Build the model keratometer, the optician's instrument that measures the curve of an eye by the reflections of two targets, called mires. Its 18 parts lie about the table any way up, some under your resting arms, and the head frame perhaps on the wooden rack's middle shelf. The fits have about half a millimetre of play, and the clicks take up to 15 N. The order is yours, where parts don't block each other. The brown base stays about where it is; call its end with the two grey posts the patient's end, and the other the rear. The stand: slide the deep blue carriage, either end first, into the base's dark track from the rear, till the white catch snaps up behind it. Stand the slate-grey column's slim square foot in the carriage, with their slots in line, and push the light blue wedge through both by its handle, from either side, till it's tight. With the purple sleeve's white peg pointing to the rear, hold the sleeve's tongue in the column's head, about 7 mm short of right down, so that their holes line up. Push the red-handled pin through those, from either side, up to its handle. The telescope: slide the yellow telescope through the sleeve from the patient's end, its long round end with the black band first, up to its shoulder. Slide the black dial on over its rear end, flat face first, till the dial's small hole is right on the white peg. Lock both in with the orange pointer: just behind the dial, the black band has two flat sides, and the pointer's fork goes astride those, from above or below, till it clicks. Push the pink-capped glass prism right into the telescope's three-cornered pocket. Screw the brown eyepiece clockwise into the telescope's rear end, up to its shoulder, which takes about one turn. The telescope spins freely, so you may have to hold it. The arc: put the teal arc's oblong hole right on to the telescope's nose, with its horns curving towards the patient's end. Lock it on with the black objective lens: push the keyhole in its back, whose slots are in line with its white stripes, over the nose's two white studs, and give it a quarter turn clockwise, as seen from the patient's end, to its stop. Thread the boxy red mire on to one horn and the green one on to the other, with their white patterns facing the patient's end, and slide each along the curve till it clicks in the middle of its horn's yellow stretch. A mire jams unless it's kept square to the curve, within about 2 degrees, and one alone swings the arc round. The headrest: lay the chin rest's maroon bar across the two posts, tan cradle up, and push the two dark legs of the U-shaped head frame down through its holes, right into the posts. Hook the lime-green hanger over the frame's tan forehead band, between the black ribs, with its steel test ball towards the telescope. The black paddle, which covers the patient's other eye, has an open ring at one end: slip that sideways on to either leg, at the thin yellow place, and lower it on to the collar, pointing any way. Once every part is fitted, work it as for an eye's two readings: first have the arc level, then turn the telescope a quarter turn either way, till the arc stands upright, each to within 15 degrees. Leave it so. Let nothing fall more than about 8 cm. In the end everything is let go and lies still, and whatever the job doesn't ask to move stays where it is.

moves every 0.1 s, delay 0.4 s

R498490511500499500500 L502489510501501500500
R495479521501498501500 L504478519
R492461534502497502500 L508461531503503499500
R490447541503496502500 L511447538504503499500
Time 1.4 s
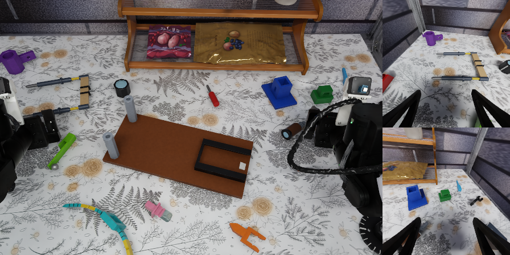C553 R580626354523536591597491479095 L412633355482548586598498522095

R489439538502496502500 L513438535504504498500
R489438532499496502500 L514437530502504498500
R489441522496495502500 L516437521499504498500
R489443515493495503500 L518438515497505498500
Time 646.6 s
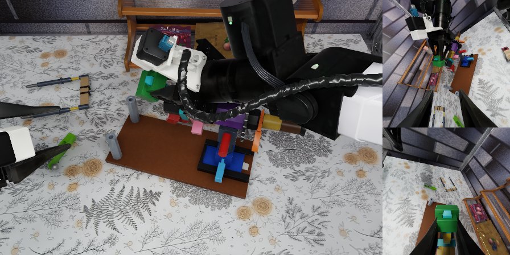C553 R487585334422548540523461589030 L457581310581529552520569430049

hold
hold
hold
hold
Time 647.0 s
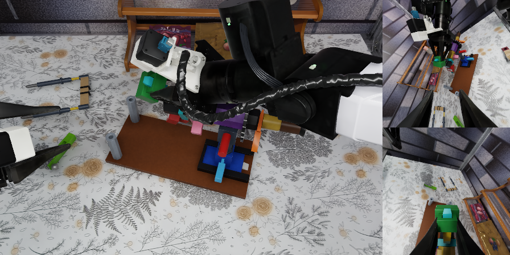C553 R487586334422548540523462590030 L457581310581529552520569430049

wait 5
R501499500502499504500
R502500500503497508500
R503502500504496510500
R506502499504495510500
R508504498503496509500
R509506499503496509500
R510508499502497508500
R511510499502497507500
R512513500501497506500
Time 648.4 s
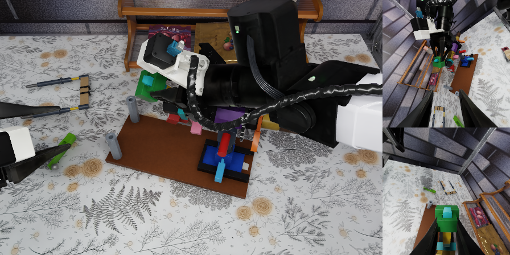C553 R486586334417540539523460589030 L457581310581529552520569430049

R513515500500498505500
R512516501499499503500
R511517501
R511519502497501500500
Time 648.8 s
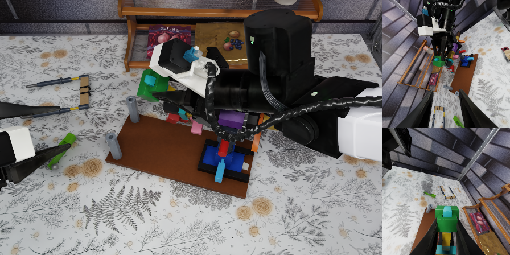C553 R487586334412530536522459589030 L457581310581529552520569430049

R512522502497501500500
R513524503496502499500
R513526504495502498500
R512526504495503497500
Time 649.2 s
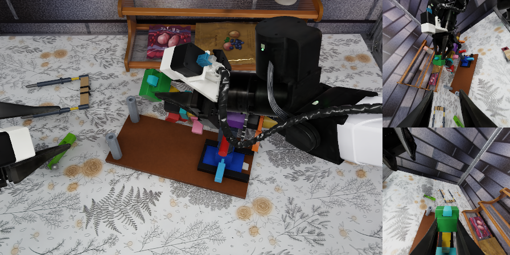C553 R488585334409524534522458588030 L457581310581529552520569430049

R509519502496502498500
R506512500497502498500
R506512500497502498500
R506512500497502498500
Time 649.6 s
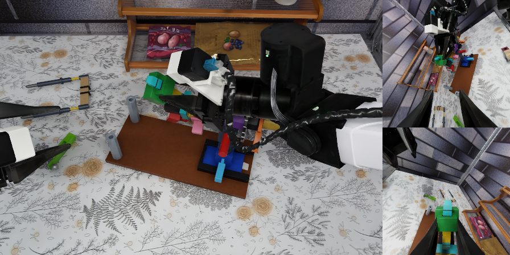C553 R490588335408523533522459589030 L457581310581529552520569430049

R506512500497502498500
R506511500497501498500
R505511500497501498500
R505510500497501498500
R504510500497501498500
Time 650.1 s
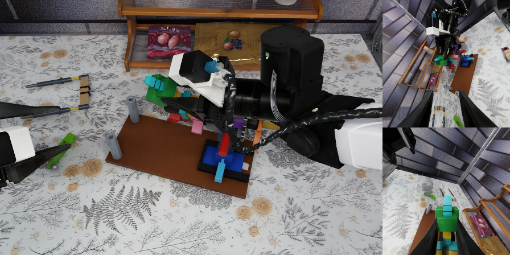C553 R490589335409523533522459589030 L457581310581529552520569430049

R504509500497501498500
R503508500497501498500
R503508500497501498500
R502508500497501498500
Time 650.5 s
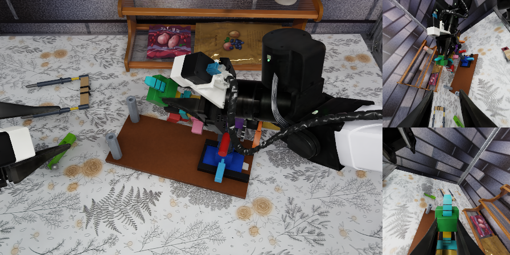C553 R491589335408522534523459588030 L457581310581529552520569430049

R502508500497501498500
R502507500497501498500
R502507500498501498500
R502507500498501498500
R502507500498501498500
R501507501498501498500
R501507501498501498500
R501507501498501498500
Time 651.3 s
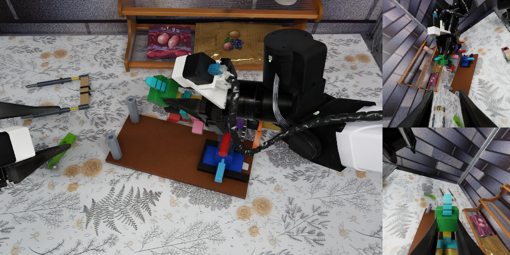C553 R491589335408522534523459588030 L457581310581529552520569430049

R501507501
R501506501
R501506501
R501506500
R501506500
R500505500
R500505500
R500505500
R500504500
R500504500
R500503500
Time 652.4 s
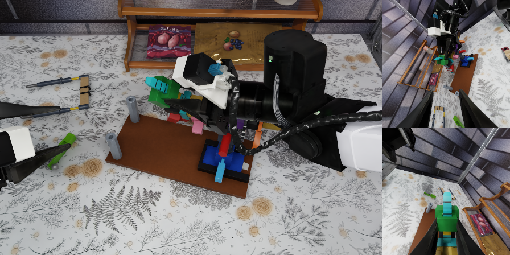C553 R492590335409523534523460589030 L457581310581529552520569430049

R499503499
R499502499
R499502499
R499502499
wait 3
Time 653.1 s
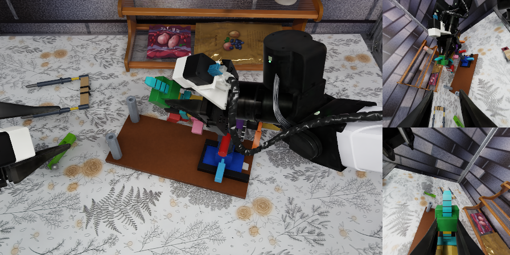C553 R492591335409524535523460589030 L457581310581529552520569430049

hold
hold
R498498499
R498498499
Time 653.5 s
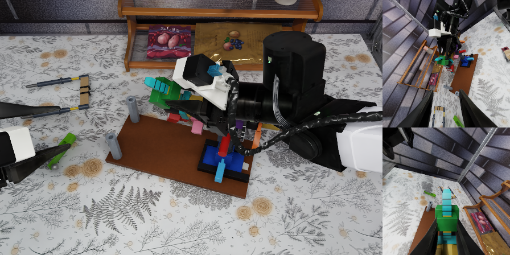C553 R492591335410524535524461589030 L457581310581529552520569430049

R498497499
R498496499
R498496499
R498495499
